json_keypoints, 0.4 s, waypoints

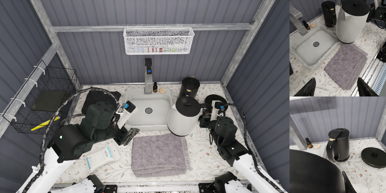R 319 -250 239, 97 4 -23, 1 -99 -11, 15. L 177 115 355, 51 -60 -62, -76 -65 1, 69. Camera -124 64 888, 64 -1 -77, -2 -100 -1
{"right": {"points": [202.3, -254.1, 266.5, 318.8, -232.2, 240.9, 319.3, -266.8, 237.1]}, "left": {"points": [116.2, 186.0, 429.9, 143.2, 85.7, 355.3, 210.6, 143.6, 354.7]}}

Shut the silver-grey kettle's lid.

{"right": {"points": [229.7, -351.7, 252.1, 338.5, -392.9, 220.9, 329.4, -410.6, 219.1]}, "left": {"points": [116.2, 186.0, 429.9, 142.9, 85.4, 355.3, 211.0, 143.9, 354.6]}}
